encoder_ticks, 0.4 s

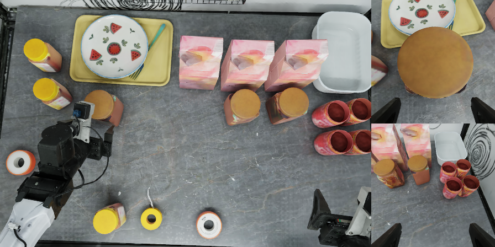R joints -5 36 49 -51 0 0, 222 -327 245, 78 -8 -62, -10 -99 -1, 89. L joints -9 86 45 -6 3 3, 384 235 98, 67 -15 -72, -21 -98 0, 90. Camera 277 3 865, 15 -1 -99, 2 -100 1
1986,2453,2608,1462,2052,2051,89,1945,3027,2557,1985,2082,2082,90

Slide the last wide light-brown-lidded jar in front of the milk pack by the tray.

1986,2453,2608,1462,2052,2051,90,1944,3134,2562,2118,2083,2079,90
